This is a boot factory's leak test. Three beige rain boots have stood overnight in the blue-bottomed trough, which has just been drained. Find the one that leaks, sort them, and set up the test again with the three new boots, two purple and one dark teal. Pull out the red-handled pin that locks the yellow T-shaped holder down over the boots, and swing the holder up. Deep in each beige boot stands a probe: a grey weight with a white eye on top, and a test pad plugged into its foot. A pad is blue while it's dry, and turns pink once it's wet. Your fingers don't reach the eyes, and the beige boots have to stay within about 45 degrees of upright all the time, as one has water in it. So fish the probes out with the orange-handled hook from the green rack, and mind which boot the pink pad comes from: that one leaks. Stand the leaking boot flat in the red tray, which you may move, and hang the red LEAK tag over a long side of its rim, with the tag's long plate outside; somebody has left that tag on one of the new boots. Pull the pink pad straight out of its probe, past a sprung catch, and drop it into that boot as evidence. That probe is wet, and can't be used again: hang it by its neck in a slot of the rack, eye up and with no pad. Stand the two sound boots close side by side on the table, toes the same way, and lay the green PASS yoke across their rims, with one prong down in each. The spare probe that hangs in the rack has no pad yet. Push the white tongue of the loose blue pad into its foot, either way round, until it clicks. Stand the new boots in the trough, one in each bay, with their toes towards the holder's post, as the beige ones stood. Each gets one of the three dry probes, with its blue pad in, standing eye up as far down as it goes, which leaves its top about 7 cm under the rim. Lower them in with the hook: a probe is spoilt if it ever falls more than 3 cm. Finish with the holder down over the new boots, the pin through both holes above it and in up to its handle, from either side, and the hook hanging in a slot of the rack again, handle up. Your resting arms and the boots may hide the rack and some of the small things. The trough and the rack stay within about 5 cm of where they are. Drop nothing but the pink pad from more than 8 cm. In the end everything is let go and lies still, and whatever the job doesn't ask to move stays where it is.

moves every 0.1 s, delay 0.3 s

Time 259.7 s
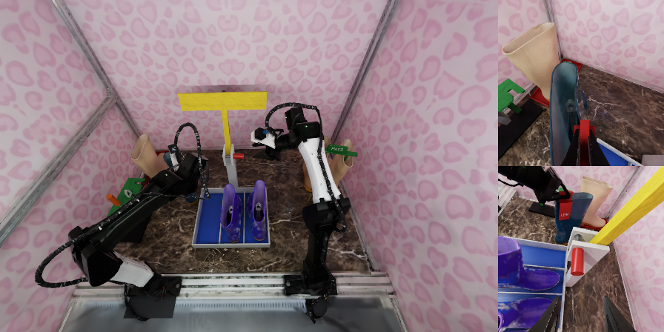C550 R496631377412544517505474596045 L424650373453541578585497553008

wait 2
L498491497498500502494
L496482495495500503494
L497471495495500504494
L497466496496499504494
L498467498496500504494
L500467501495500504494
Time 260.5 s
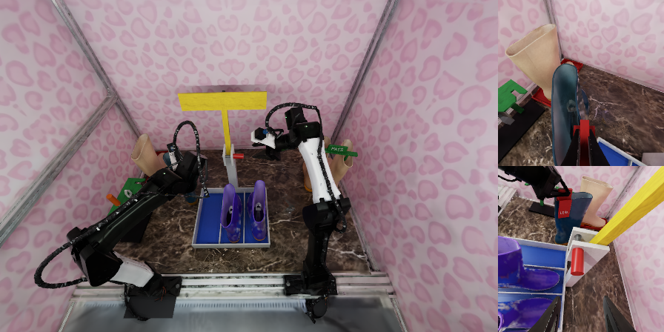C550 R496631377412544517505474596045 L424646372454541578585497552008

L502467508498504502494
L504469514500508500494
L492483521501515500494
L485490528502521500494
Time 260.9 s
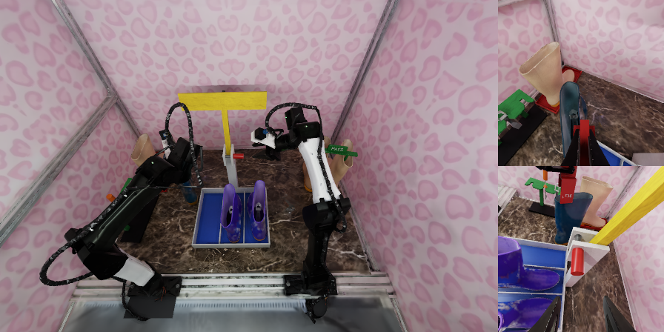C550 R496631377412544517505474596046 L424631372455541579585495552008

L470497531502525501494
L464493530504529501494
L462493531505531501494
L464496532505532501494
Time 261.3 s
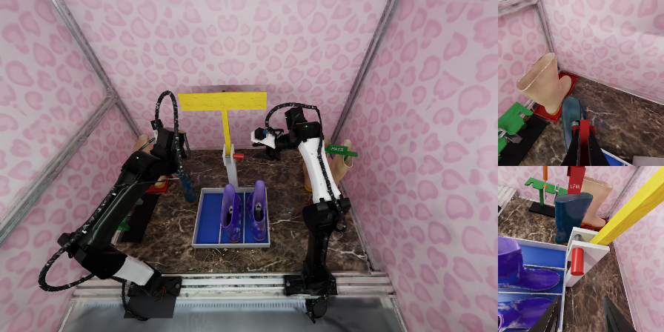C550 R496631377412544517505474596046 L417628378462542582590495544008

L466499533504532501494
L467501532504531501494
L468502530503524501494
L469503529502517501494
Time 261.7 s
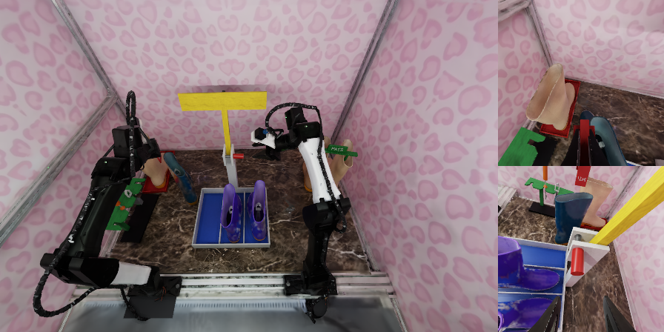C550 R496631377412544517505474596046 L395629385477543587596495528008

L487495522503512500494
L501488515505510500494
L510486510506508500494
L510488508505506500494
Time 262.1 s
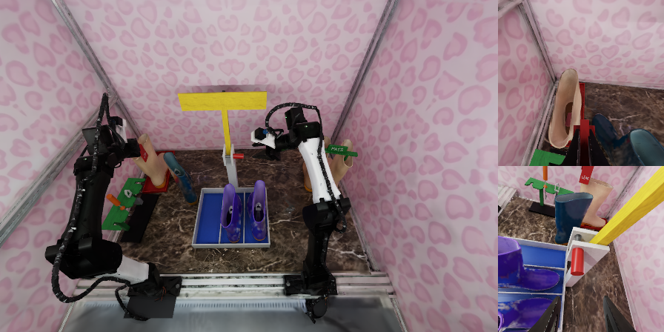C550 R496631377412544517505474596046 L378634391488546588599495515008

L507489508505504500494
L506489508505504500494
L505490507504503501494
L504493506503502501494
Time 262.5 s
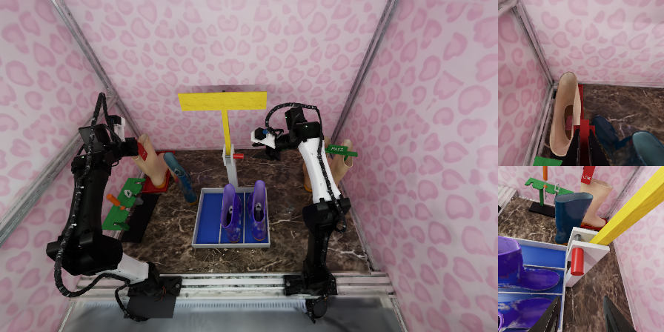C550 R496631377412544517505474596046 L378633392493545589599495511008

L502498505
L501502503
L500503502
hold
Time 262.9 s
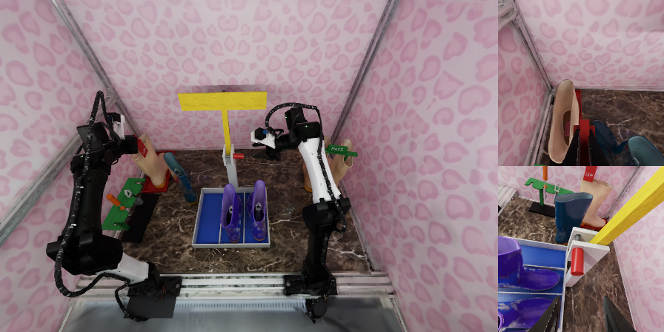C550 R496631377412544517505474596046 L379630394495541591600495508008

hold
hold
hold
hold
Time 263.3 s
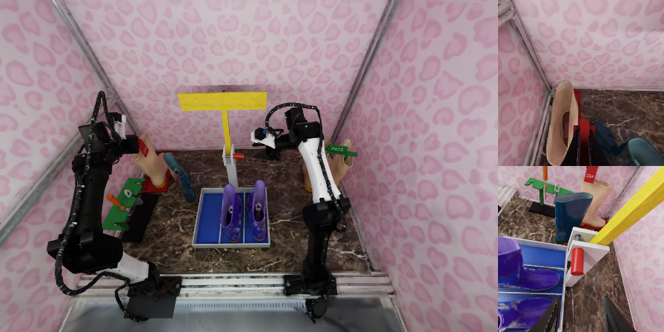C550 R496631377412544517505474596046 L379631395495542591600495507008

L497507509497501500494
L495514518494501499494
L492521531492502499494
L491529536490503498494
L490526530491503499494
L489520521493502499494
L486513509496501499494
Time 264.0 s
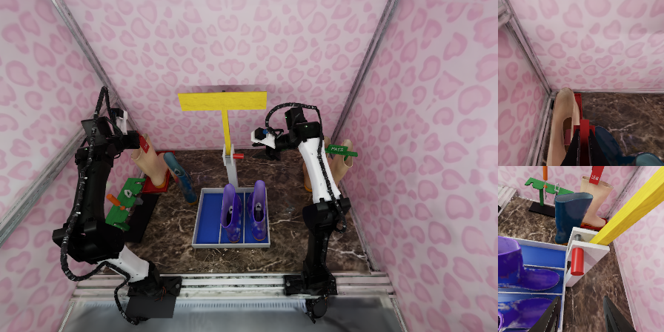C550 R496631377412544517505474596046 L377632403496543590600496506008

L483508503
L484507499
L490507498
L496511500499500499494
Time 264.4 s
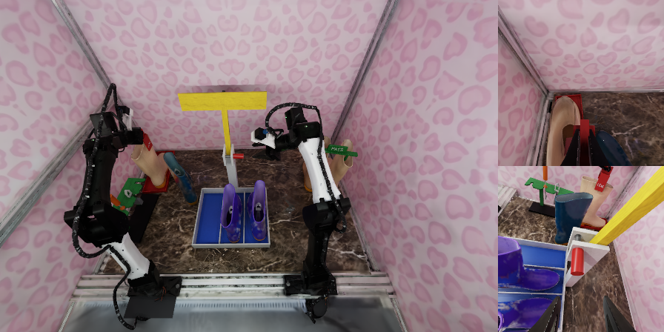C550 R496631377412544517505474596046 L375637411498547588600496504008

L497516502501500500494
L497524501
L498526498
L499519494500499500494
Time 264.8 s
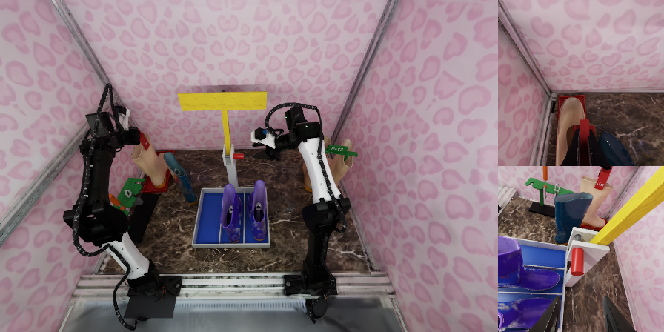C550 R496631377412544517505474596046 L372637412498547588600496505008

L499515491500499501494
L498507491
L497507491
L497506491
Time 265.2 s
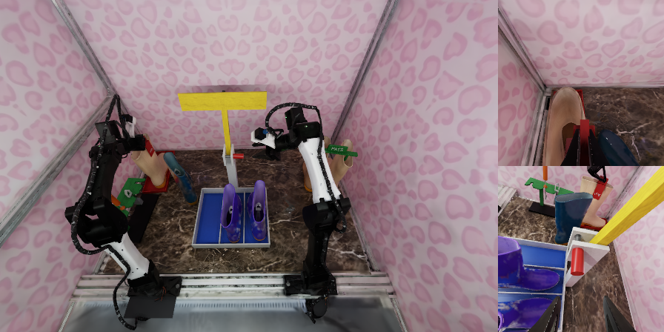C550 R496631377412544517505474596046 L373649413500549587600494503008

L497507491497498500494
L497507491497498500494
L497507491497498500494
L497506492497498500494
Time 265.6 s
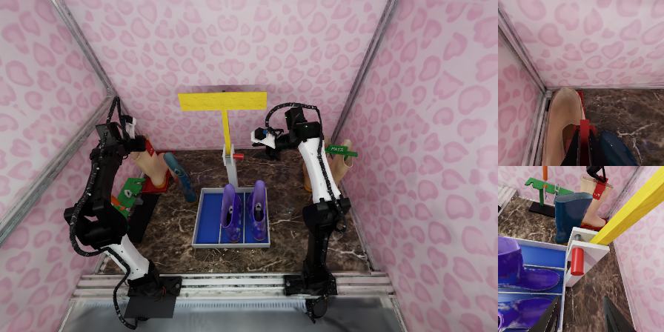C550 R496631377412544517505474596046 L373649413500547588600495503008

L498506493497499500494
L498506495497499500494
L499506496497499499494
L499506497497499499494
